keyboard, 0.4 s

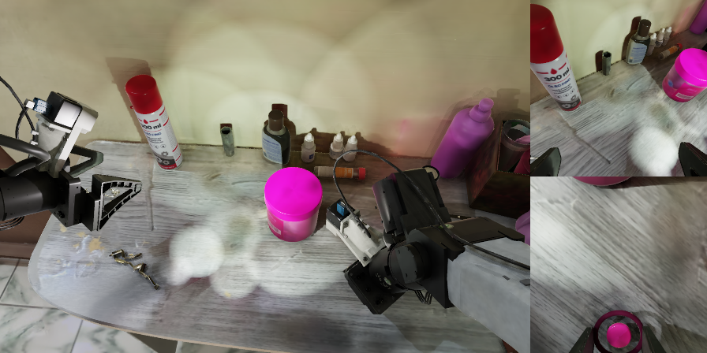R 131 562 201, -18 95 24, 80 0 60, 37. L -225 415 303, 59 55 60, 76 -11 -64, 92. Camera 595, -3 82 57, 100 4 0

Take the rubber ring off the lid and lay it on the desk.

R> d1 f12 s1 x11
